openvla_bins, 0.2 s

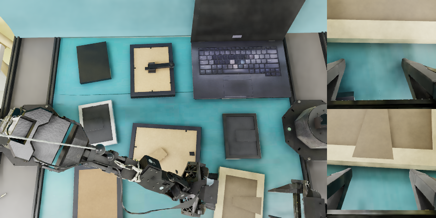R 330 288 741, -76 11 64, 11 -95 30, 65. L 142 258 772, 68 33 66, -16 94 -30, 65. Camera 830, 0 -29 -96

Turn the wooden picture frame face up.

130 130 130 129 125 127 255 130 131 130 129 128 128 255
